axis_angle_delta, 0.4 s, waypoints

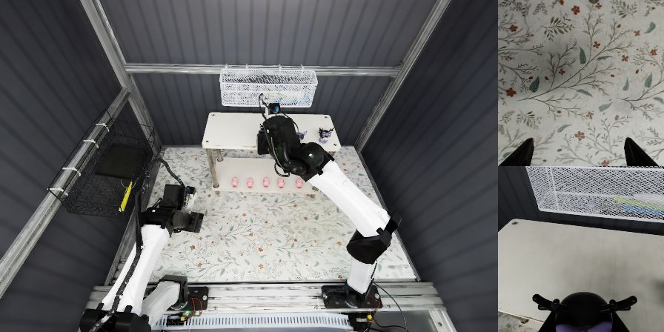R 412 0 410, 91 17 -38, 18 -98 -2, 36. L 232 277 143, 41 -9 -91, -21 -98 0, 77. Camera -118 70 885, 64 -1 -77, -1 -100 1

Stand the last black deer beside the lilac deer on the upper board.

right position: 2.2 -3.0 -1.4; rotation: -0.07 0.05 -1.00 10.1; gripper: 2.9
left position: 0.0 0.0 0.0; gripper: 7.8
